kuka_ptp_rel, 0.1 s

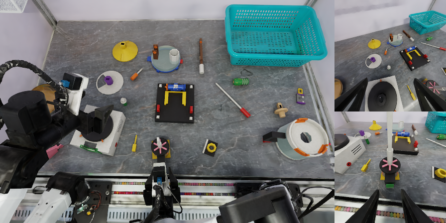R joints 105 119 73 -61 59 109, 62 36 54, 87 7 -49, 8 -100 1, 44. L joints -10 35 38 -36 13 8, 236 219 206, 75 -37 -54, -44 -90 0, 95. Camera 5 -2 693, 38 3 -92, 1 -100 -3

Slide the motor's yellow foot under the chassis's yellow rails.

R: PTP_REL {A1 -0.79, A2 -0.10, A3 -0.90, A4 1.92, A5 0.60, A6 -1.33}
R: GRIP(44.7)
